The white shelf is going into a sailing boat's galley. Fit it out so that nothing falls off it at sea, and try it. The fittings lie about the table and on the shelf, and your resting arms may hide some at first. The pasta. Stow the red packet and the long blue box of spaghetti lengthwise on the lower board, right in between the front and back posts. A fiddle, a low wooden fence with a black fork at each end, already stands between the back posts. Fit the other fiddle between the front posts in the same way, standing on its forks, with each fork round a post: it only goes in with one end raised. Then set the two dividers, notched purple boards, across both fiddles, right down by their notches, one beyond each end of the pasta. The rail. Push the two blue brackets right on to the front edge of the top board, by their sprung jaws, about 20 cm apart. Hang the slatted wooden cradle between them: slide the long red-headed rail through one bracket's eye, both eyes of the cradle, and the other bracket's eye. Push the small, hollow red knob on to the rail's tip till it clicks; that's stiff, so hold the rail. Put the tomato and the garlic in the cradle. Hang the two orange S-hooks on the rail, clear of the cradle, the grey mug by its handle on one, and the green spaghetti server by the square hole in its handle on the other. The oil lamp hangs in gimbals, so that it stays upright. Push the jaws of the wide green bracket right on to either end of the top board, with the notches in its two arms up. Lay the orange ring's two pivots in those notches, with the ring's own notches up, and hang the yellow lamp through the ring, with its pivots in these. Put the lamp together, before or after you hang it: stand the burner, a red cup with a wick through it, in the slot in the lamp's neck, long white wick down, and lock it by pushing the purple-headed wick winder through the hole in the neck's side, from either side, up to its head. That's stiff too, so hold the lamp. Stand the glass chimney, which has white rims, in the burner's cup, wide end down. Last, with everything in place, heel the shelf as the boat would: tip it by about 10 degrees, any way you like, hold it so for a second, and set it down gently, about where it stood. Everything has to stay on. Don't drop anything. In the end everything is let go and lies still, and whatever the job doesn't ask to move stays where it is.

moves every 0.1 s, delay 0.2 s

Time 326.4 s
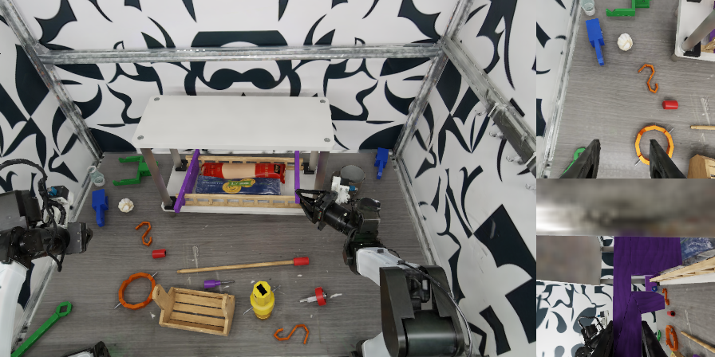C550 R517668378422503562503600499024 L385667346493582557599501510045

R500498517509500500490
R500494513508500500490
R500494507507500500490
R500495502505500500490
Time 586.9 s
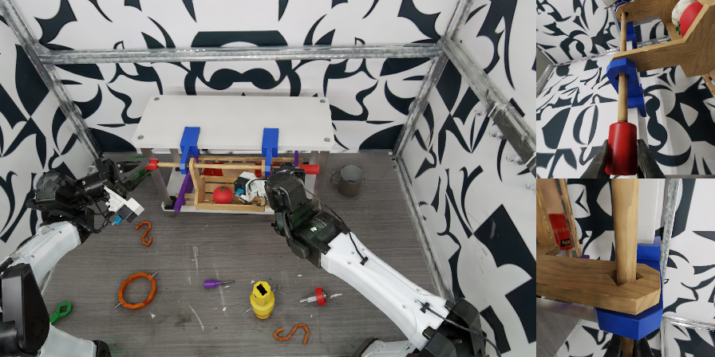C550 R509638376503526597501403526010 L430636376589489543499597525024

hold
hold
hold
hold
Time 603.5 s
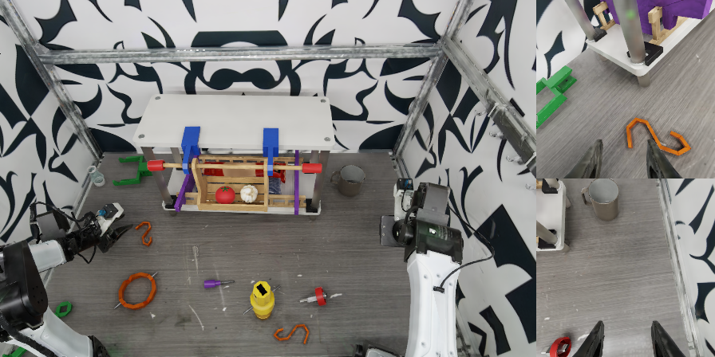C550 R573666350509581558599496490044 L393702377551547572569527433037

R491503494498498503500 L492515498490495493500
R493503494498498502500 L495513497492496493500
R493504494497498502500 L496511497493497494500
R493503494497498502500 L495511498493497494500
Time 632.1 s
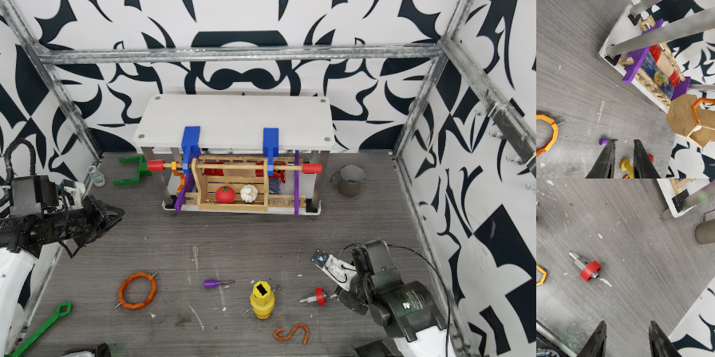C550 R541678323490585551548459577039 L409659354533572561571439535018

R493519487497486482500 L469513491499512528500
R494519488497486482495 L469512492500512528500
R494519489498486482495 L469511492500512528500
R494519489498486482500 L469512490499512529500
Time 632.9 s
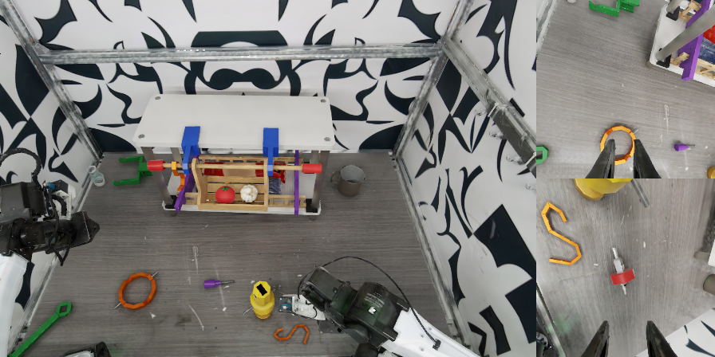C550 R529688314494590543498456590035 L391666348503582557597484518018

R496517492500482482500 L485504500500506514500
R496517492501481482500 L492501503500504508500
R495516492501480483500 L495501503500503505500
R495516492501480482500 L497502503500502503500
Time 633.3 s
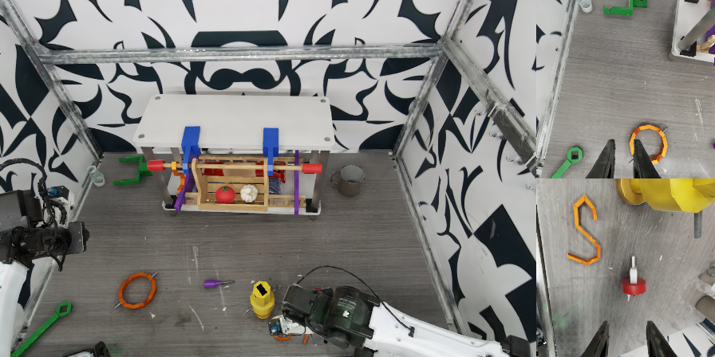C550 R524694309499592540472461588035 L387667346494582557599499512018

R496516492501480482500 L497502502
R498516493501480482500 L498502502
R500515493502480483500 L498502502
R501514493502481483500 L498502502
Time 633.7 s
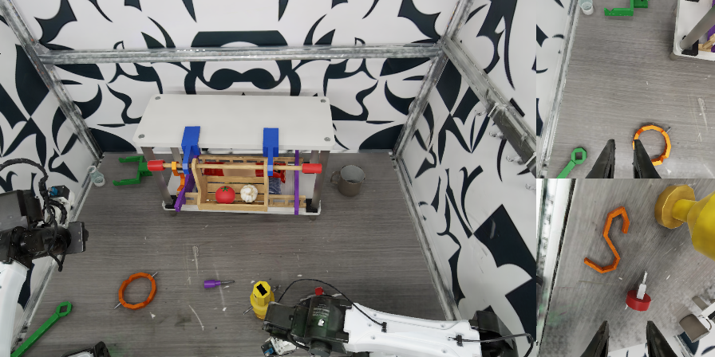C550 R520699305504592538448469580035 L386667346494582557599500511018

R503513493502482483500 L498502502
R505512494502483484500 L498502502
R506511495502484484500 L498502502
R508510495502485484500 L498502502
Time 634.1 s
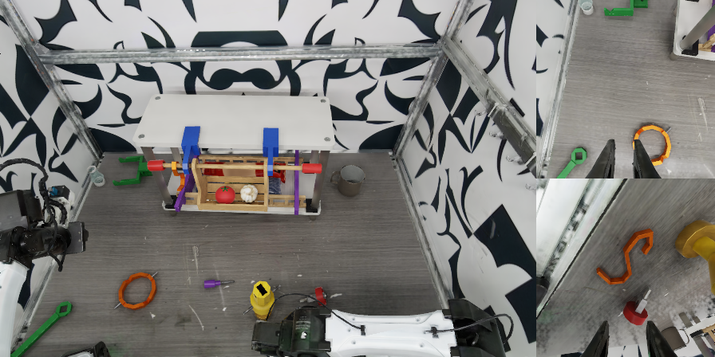C550 R517703302507592539431476569035 L386667346494582557599500511018

R508510495502485484500 L498502502
R509509495503486485500 L499502501
R510508495503486485500 L499502501
R512506499503491487500 L499502500
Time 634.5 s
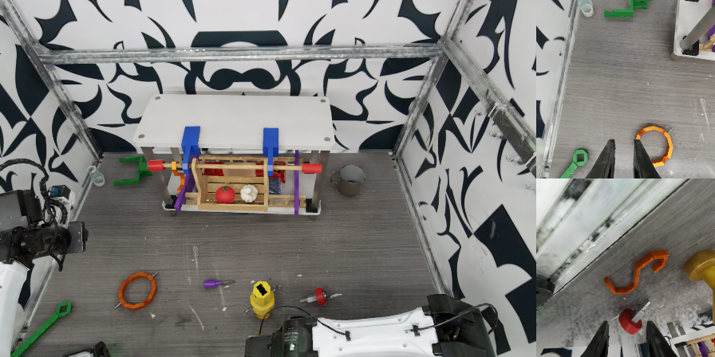C550 R516706299509592539420484558035 L386667347493581558600502509018

R512505500503492488500 L499502500
R513505500503492488500 L499502500
R513505499503491487500 L499502500
R513505499503491487500 L500502500
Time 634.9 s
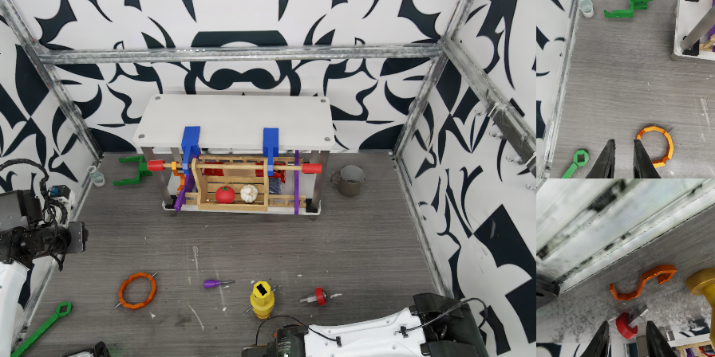C550 R515708296511591540414488550035 L386667347493581558600502509018

R514505498503490487500
R514505499503491487500
R514503501503493488500
R514502503504496490500
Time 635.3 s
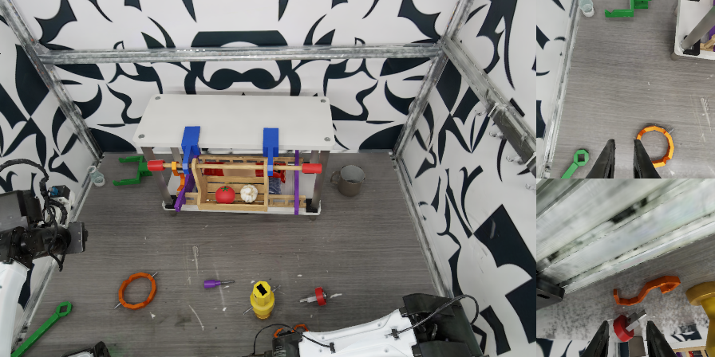C550 R515709294512591540410493543035 L386667347493581558600502510018

R514500504504497491500
R513500505503498492500
R514500506504498492500
R514500506504498492500
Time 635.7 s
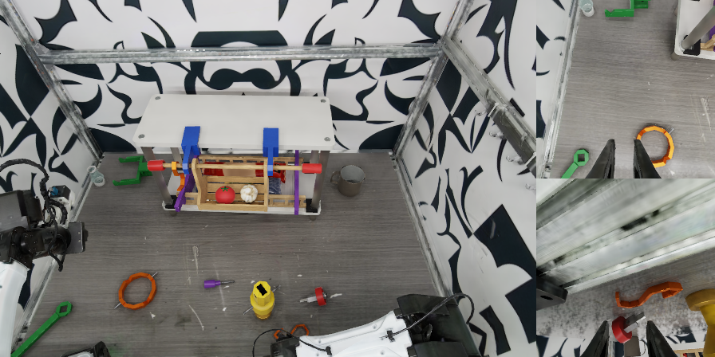C550 R515710294513590541409495541035 L386668347493582557600502510018

R514500505504498492500
R514500506504499492500
R514500506504499492500
R514500506504499492500
R514500506504499492500
R514500506504499492500
R513499505503499492500
R511498504502499494500
R508498502501499496500
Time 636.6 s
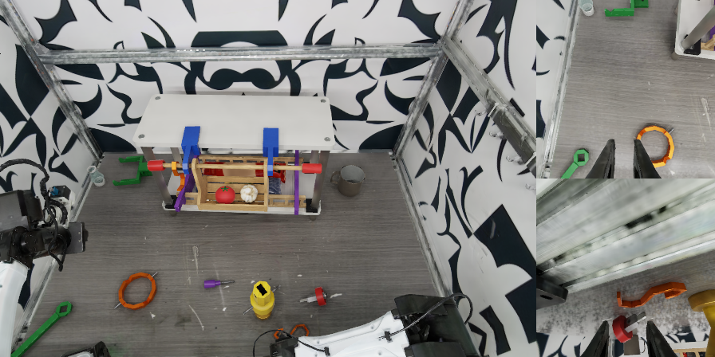C550 R517710294516589542408497540035 L386668347493582557600502510018

R506499502501499497500
R505499502501499497500
R505499502
R504499501
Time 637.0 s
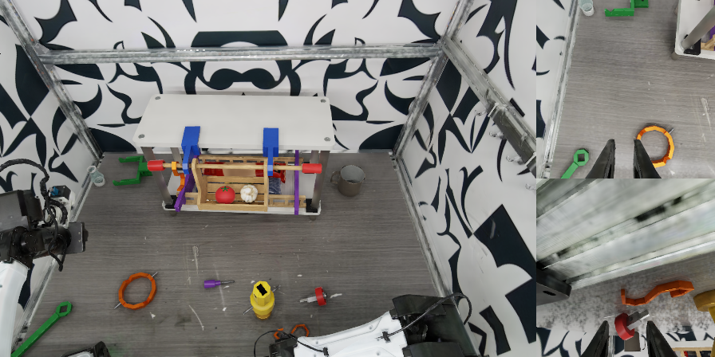C550 R518710295517589543408498540035 L386668347493582557600502510018

R505499501
R505499501
R505499501
R504499501
R505499501
R504499501
R504499501
R503499501
R503499501
R503499501
R503499501
R503499501
R503499500
hold
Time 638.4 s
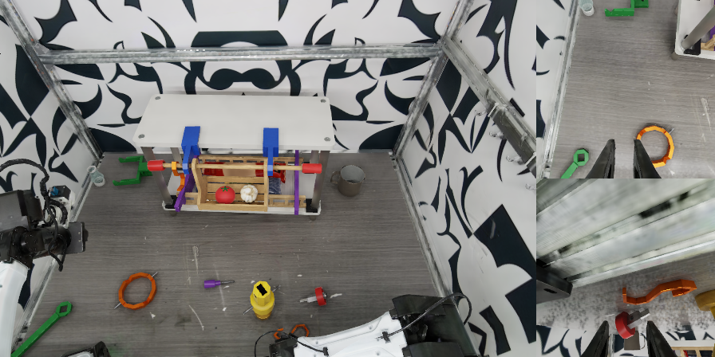C550 R518710295518588544408499539035 L386668347493582557600502510018

hold
hold
hold
hold
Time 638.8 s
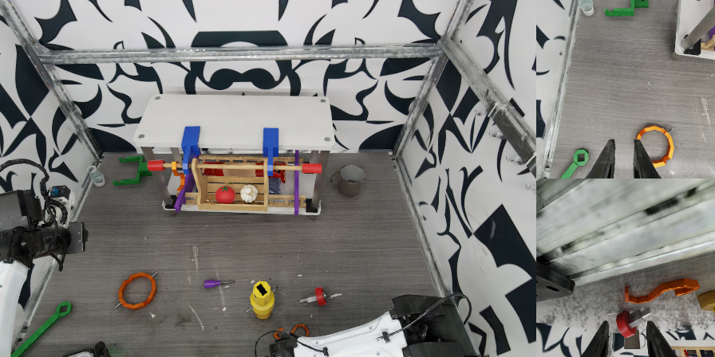C550 R519710295519588544408500539035 L386668347493582557600502510018

hold
R499500500
R503508507
R505514511
R504515512
R497513511501500503500
R493512509501499505500
R493512508500499504500
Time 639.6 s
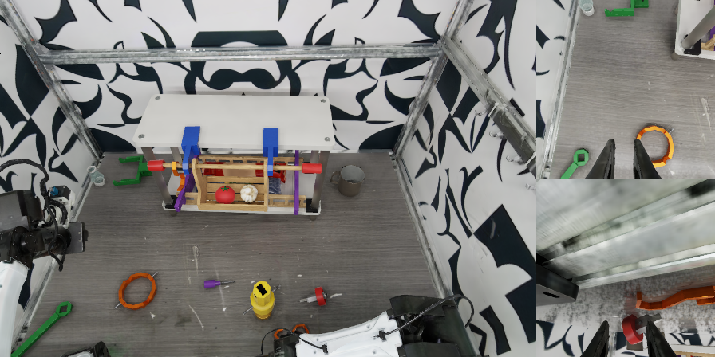C550 R523714298523587544408504540035 L386668347493582557600502510018

R494509506500499504500
R492508505500499504500
R493508505500500503500
R495509506500500503500
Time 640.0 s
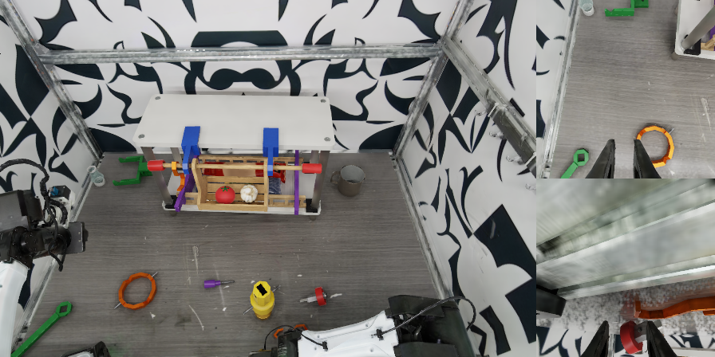C550 R523717299521587544408503539035 L386668347493582557600502510018

R495510506
R495509505
R494506504500500503500
R493503502500500503500
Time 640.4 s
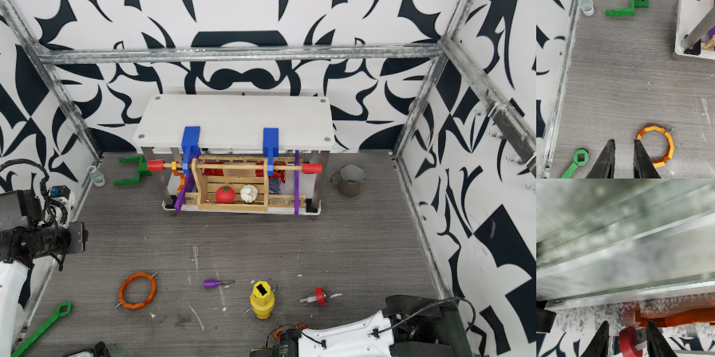C550 R523719301521587544408503539035 L386668347493582557600502510018

R493502502
R494502502
R495502502
R495501502
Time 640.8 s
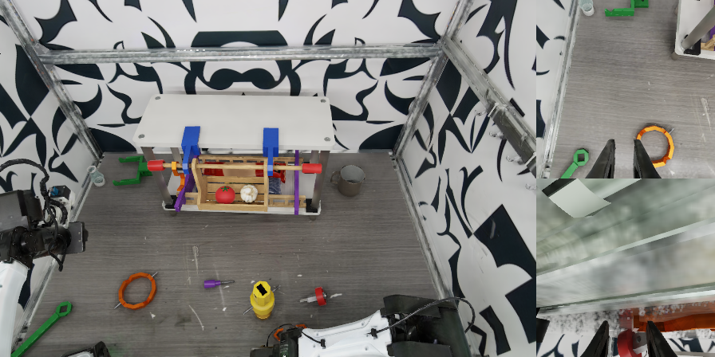C550 R523720301521587544408502538035 L386668347493582557600502510018

R495501502
R495501502
R495501502
R495501502
R495501502
R496501501
R497501501
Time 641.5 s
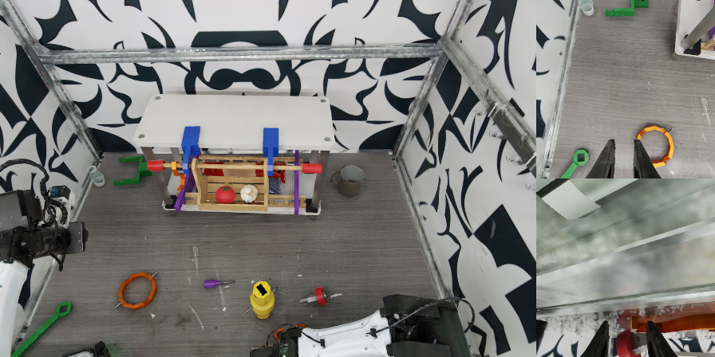C550 R523720301520588544408502538035 L386668347493582557600502510018

R498501500
hold
hold
hold
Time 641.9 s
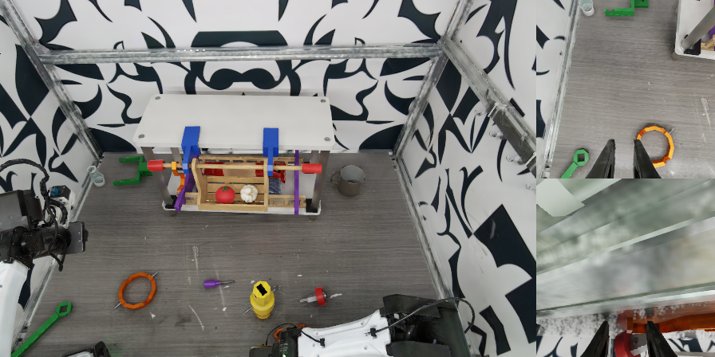C550 R522720301519588544408501538035 L386668347493582557600502510018

hold
R499500500500500500465
R499500500500500500465
R499500500500500500488
hold
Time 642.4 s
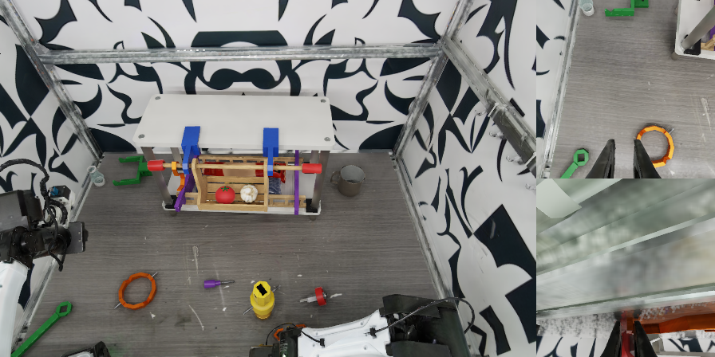C550 R522720301519588544408501538004 L386668347493582557600502510018

hold
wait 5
R499484500
R499468500
R500453500500500503497
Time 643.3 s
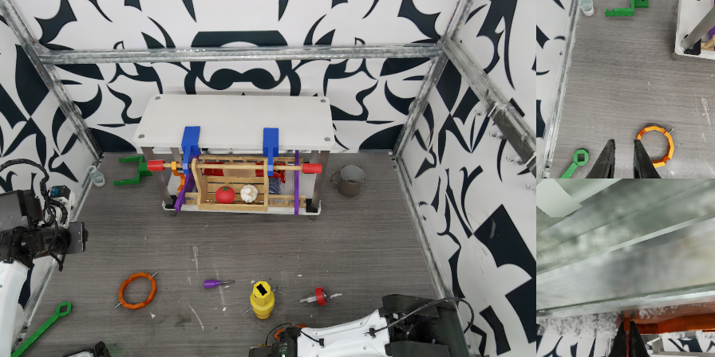C550 R522720301519588544408501538004 L386668347493582557600502510018

R504445499500500503497
R512443498501498507497
R516442498501497510497
R516442500501497515497
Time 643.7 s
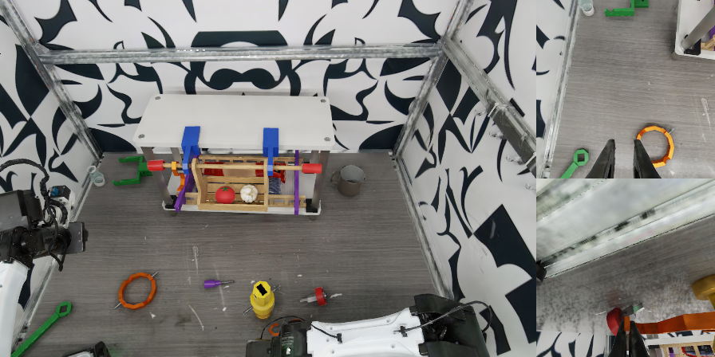C550 R518705302511589545408492538004 L386668347493582557600502510018

R513443502501497517497
R508449505501498518497
R505453508500498519497
R500457511499499521497
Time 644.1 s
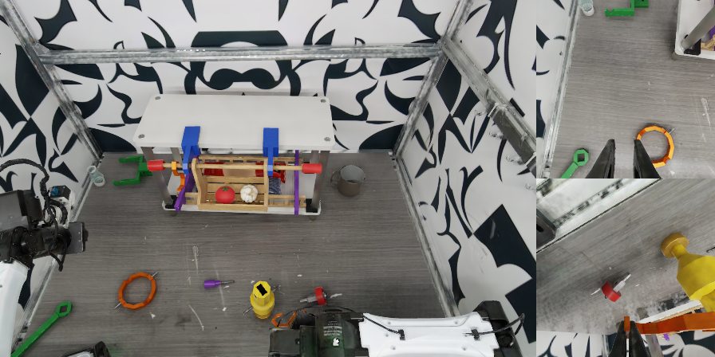C550 R520687302490588546411471536004 L386668347493582557600502510018

R495459511498498523497
R487463512498497525497
R480465515498496527497
R473467519499495529497
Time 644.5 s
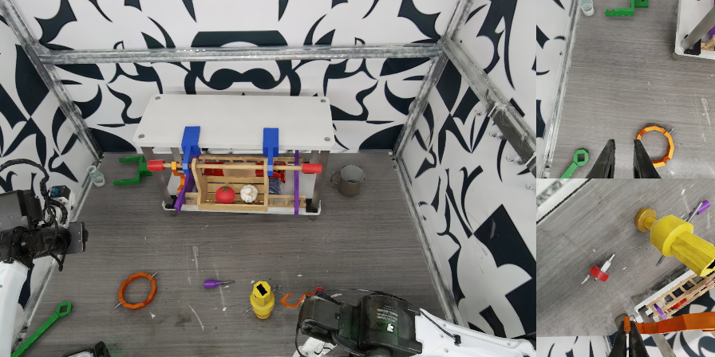C550 R523675308476585548421454541004 L386668347493582557600502510018

R468464522500494532497
R463463526502493534497
R460462530504493535497
R459463534506493535497
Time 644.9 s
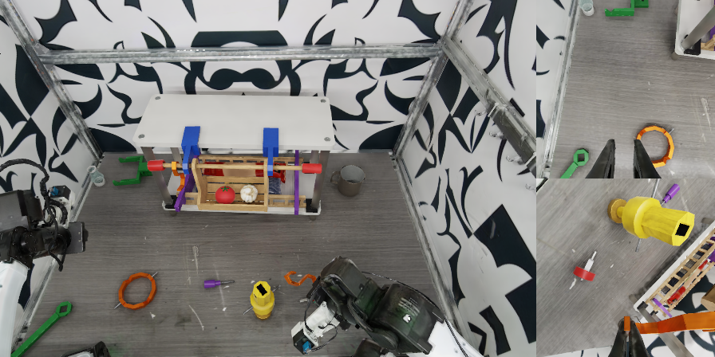C550 R522670316464580547436442550004 L386668347493582557600502510018

R460465537506493534497
R467470527507492527497
R470466528508493527497
R473463531509494528497
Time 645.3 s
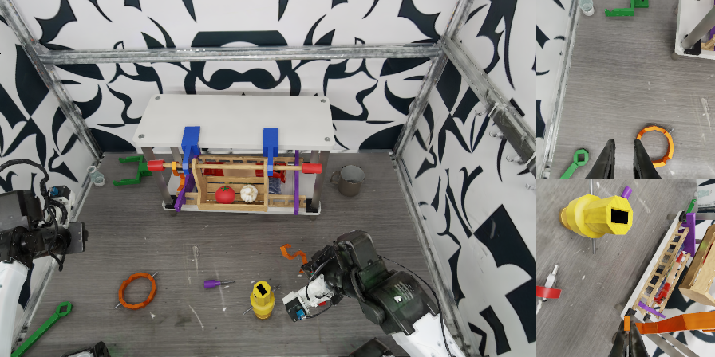C550 R516666328448570549454429553004 L386668347493582557600502510018

R477465529508495525497
R479462531508495526497
R481458532509494527497
R484457530509495526497
